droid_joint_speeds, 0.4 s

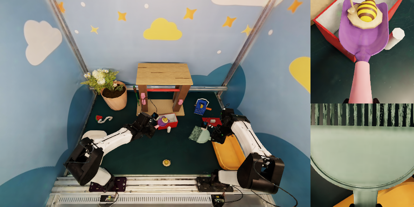R joints -9 78 61 -68 -7 -65, 232 -329 131, 7 10 -99, 82 -57 0, 22. L joints -36 87 50 -11 8 0, 307 50 117, 46 -50 -74, -67 -74 8, 22. Camera -105 57 884, 64 -2 -77, 0 -100 2

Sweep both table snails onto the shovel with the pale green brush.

[0.02, -0.01, -0.01, 0.00, 0.00, 0.02, 0.95, -0.07, 0.12, 0.11, 0.02, -0.13, -0.08, 0.95]
